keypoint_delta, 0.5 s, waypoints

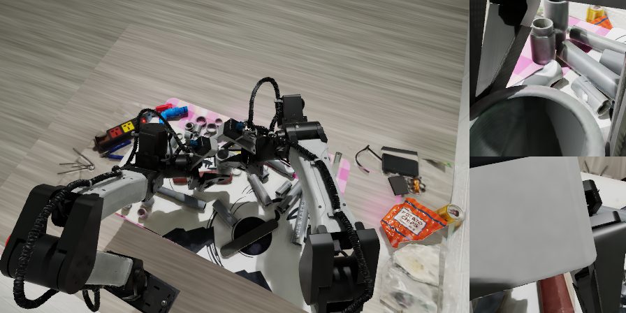R -22 643 336, -87 48 9, 11 0 99, 37. L -31 686 332, 94 31 18, 19 -1 -98, 65. Camera 813, 0 89 46, 100 0 0

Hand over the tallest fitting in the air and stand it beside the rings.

R500498500505500539497499465 L504499503501501500498498508
